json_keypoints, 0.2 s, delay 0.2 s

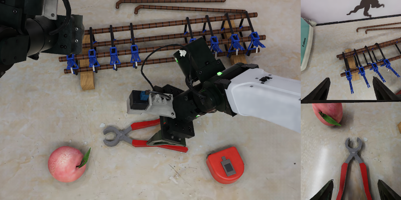R 291 -1 49, -6 67 -74, 100 9 0, 76. L 430 171 201, 69 -11 -71, -16 -99 0, 74. Camera 4 -2 710, 47 0 -88, -1 -100 -1
{"right": {"points": [297.7, -81.7, 137.4, 242.7, -5.0, 49.1, 338.3, 3.3, 49.0]}, "left": {"points": [346.7, 184.1, 286.9, 422.7, 124.6, 201.4, 437.4, 217.6, 201.6]}}

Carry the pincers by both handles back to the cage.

{"right": {"points": [295.4, -69.2, 125.8, 241.7, 7.9, 37.3, 337.0, 15.2, 37.3]}, "left": {"points": [346.7, 184.1, 286.8, 422.6, 124.5, 201.3, 437.3, 217.7, 201.5]}}
